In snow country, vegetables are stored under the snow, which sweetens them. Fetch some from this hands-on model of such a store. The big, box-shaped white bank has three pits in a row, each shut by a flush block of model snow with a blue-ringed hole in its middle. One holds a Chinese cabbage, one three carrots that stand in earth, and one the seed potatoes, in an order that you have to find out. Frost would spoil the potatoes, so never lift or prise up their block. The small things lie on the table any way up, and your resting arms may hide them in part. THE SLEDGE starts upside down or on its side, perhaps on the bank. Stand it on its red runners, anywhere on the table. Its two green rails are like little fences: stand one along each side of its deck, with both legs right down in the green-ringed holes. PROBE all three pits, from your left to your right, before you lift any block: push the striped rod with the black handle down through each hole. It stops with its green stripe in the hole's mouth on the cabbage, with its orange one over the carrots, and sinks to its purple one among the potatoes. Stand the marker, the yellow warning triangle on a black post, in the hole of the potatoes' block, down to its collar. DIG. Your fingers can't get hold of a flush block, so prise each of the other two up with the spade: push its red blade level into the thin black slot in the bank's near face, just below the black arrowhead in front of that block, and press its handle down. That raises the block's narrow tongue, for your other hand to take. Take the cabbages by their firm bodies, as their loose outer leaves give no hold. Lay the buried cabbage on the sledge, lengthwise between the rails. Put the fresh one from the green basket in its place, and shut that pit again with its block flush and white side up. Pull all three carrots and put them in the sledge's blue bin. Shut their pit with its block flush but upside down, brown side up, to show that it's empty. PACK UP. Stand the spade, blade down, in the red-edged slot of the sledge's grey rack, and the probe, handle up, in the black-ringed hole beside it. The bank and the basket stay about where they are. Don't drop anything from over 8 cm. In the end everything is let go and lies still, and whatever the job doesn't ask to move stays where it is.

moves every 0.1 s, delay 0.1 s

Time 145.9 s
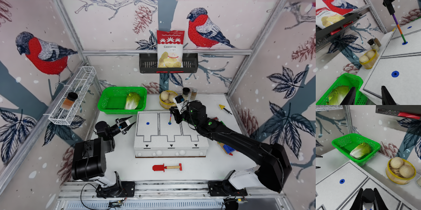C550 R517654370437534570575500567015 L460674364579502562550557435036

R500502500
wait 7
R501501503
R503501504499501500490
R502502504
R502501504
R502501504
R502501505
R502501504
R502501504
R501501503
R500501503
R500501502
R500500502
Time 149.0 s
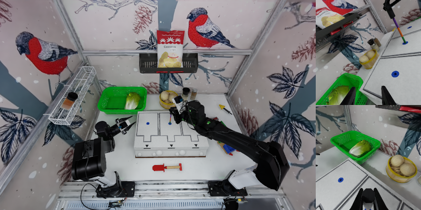C550 R517657371438536570575500567015 L460674364579502562550557435036

R499501502
R499502501
R500500500
R500501500
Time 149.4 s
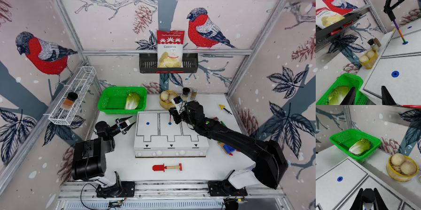C550 R516659372438537569575500567015 L460674364579502562550557435036

R500503499503501502490
R500504499503501502490
R500505499503501502490
R501505501502501502490
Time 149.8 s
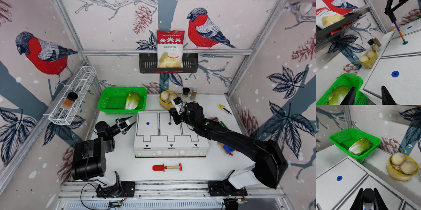C550 R516661372438537569575500567015 L460674364579502562550557435036

R501504501502501502490
R501505501502501502490
R500505499503501502490
R500504499503501502490
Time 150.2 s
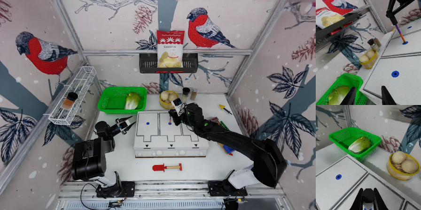C550 R516663372438538569575500566015 L460674364579502562550557435036

R500504500503501502490
R501504501503501502490
R501504501503501502490
R501503500503501502490
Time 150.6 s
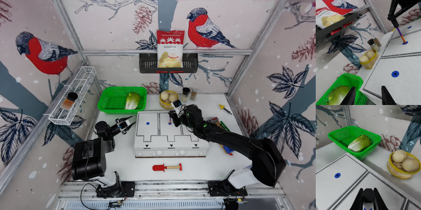C550 R516666371438538569575500566015 L460674364579502562550557435036

R501503500503501502490
R501502500503501502490
R501503500503501502490
R500505500503501502490
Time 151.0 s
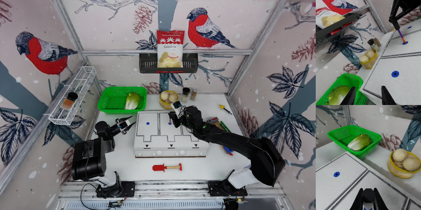C550 R517668371438537569575500566015 L460674364579502562550557435036

R501506500503501502490
R501509500
R502512500
R500500500500500500490
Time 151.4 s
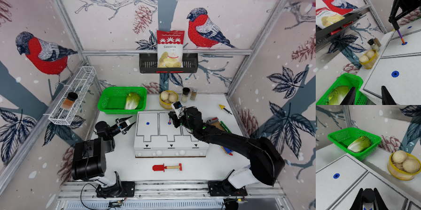C550 R516668372438534570575500566015 L460674364579502562550557435036

hold
hold
hold
hold
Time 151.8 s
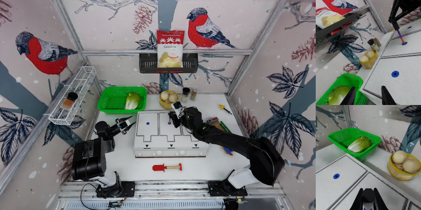C550 R516668372438534570575500566015 L460674364579502562550557435036

R501499499
R502497498498500498490
R502489498498500498490
R502483497497500498490
R502471497
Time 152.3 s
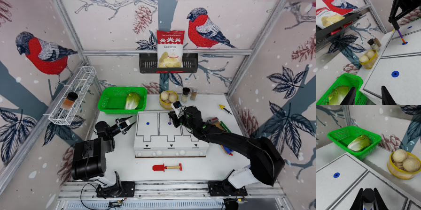C550 R516668372438537569575500566015 L460674364579502562550557435036

R502461497
R503454496
R504449496503500502490
R504450496504500503490
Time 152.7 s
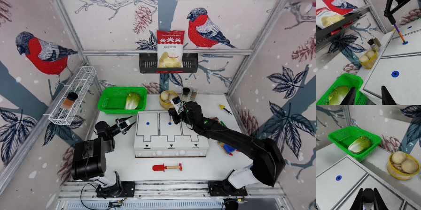C550 R516660373439540569575501566015 L460674364579502562550557435036

R503453497505500504490
R502466497505500504490
R502475497504500503490
R515480497503504502490
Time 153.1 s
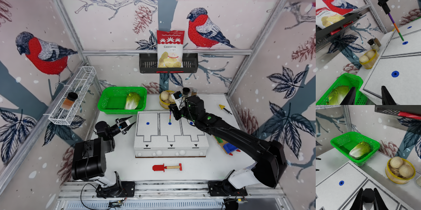C550 R516651373439538569575501566015 L460674364579502562550557435036

R527479498503508502490
R548472497504514503490
R565469496505518503490
R576472495505521503490
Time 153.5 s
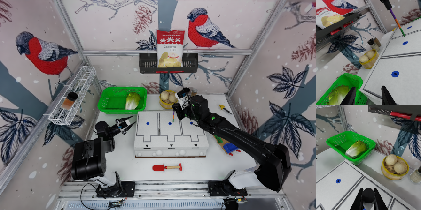C550 R526647372446538575581500559015 L460674364579502562550557435036

R578475494505522503490
R569484495505520503490
R559491495506518503490
R537507496505512503490
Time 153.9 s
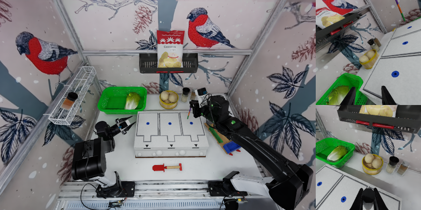C550 R548642372461534585591500542015 L460674364579502562550557435036

R519518497505507503490
R506518499505502503490
R502511500506501503490
R501502500507501504490
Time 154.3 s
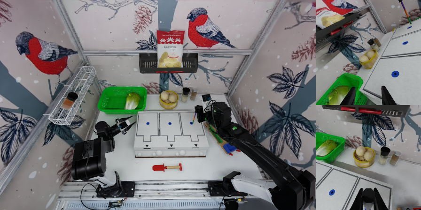C550 R555654371468539586594499535015 L460674364579502562550557435036

R500501500507501504490
R501497500506501503490
R502497499505501503490
R502497498503501502490
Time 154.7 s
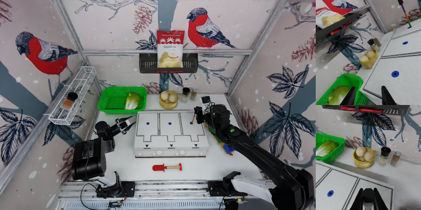C550 R554654371467535588594499535015 L460674364579502562550557435036

R502497498503501502490
R502497498503501502490
R502497498503501502490
R502497498
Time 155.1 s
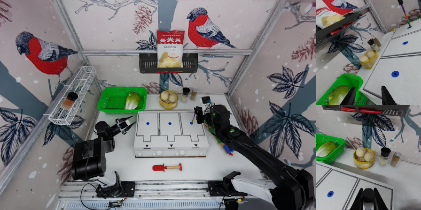C550 R554654371467534588594500535015 L460674364579502562550557435036

R501497499
R501497500
R500498500
R500497500
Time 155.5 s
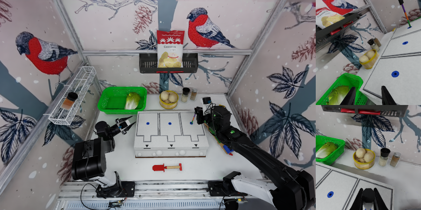C550 R555654371467532589594500534015 L460674364579502562550557435036

R500498500
R501497500
R500497500
R500498500
R500498500
R500498501
R500498500
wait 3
R499501502
R499503504499500499490
R498505504
R497507504498500498490
R497508506497500498490
R498508508
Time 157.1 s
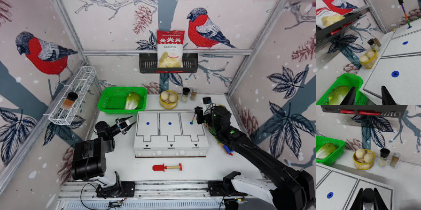C550 R555654371468532589594500534015 L460674364579502562550557435036

R498509507
R498509505499499499490
R498506503
R498508503
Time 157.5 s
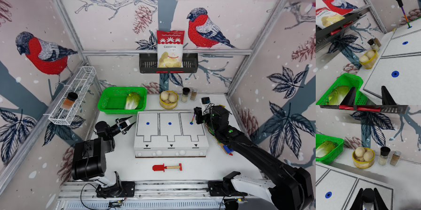C550 R554656372468534589594500534015 L460674364579502562550557435036

R497512502
R497512502
R497513502
R497514502
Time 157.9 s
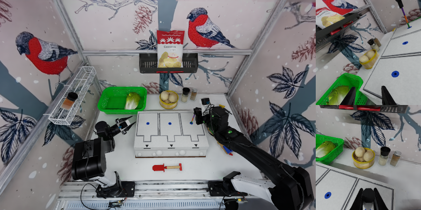C550 R554658372468533589594500534015 L460674364579502562550557435036

R497514502
R498515502
R498515502500499500490
R498514502
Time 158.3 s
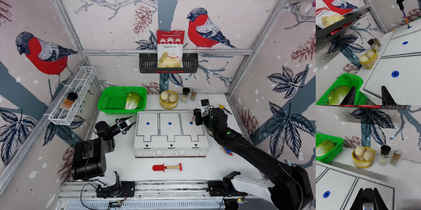C550 R554660372468533589594500534015 L460674364579502562550557435036

R497513502
R497512502
R497511502
R497513502
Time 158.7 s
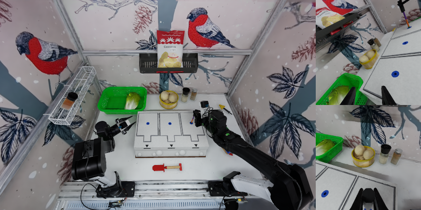C550 R555663372468532589594500534015 L460674364579502562550557435036

R497514502
R497513502
R498513502
R498513502
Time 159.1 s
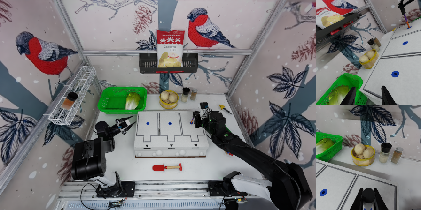C550 R554666372468532589594500534015 L460674364579502562550557435036

R498513502
R497514502
R498514502
R498513501
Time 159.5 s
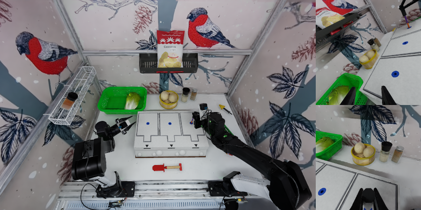C550 R554668372468532589594500534015 L460674364579502562550557435036

R498513501
R498513501
R497513501
R497514501
